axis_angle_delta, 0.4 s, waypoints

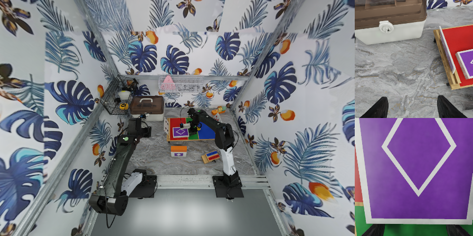R 379 -54 85, -4 24 -97, 100 8 -2, 73. L 284 278 270, 73 -6 -69, -9 -100 -1, 59. Camera -122 62 899, 63 0 -78, 0 -100 1

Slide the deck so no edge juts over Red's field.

right position: 0.1 2.0 0.3; rotation: 0.39 -0.40 -0.83 2.5; gripper: 7.3
left position: 0.0 0.0 0.0; gripper: 6.0
